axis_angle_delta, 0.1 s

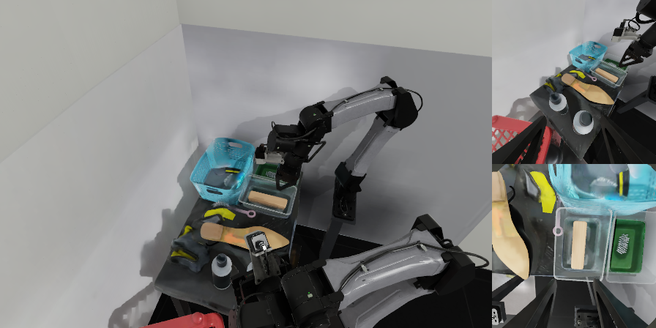R 227 -131 140, 29 3 -96, 3 -100 -2, 55. L 231 213 227, 57 -69 -45, -76 -64 1, 79. Camera 156 517 821, 20 -70 -69, -96 -28 0

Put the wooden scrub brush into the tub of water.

right position: -2.3 -0.7 2.7; rotation: -0.42 0.91 -0.01 3.6; gripper: 5.6
left position: 0.0 0.0 0.0; rotation: 0.40 -0.53 0.75 0.1; gripper: 8.0
